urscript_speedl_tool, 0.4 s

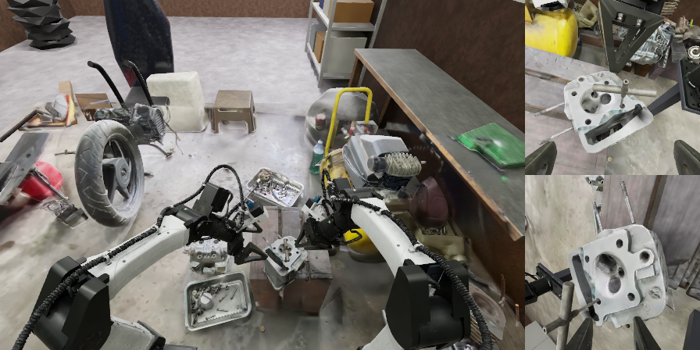R 124 649 358, -59 81 -2, 80 59 13, 33. L 1 618 349, 84 54 -2, 13 -23 -96, 94. Camera 1118, 1 71 70, 100 -1 0

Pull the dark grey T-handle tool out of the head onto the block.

speedl(in_tool([0.000, 0.002, 0.006, 0.01, 0.00, 0.00]), a=5) # right
rq_move(209) # right
speedl(in_tool([0.000, -0.002, 0.012, -0.02, 0.01, 0.02]), a=5) # left
rq_move(0) # left
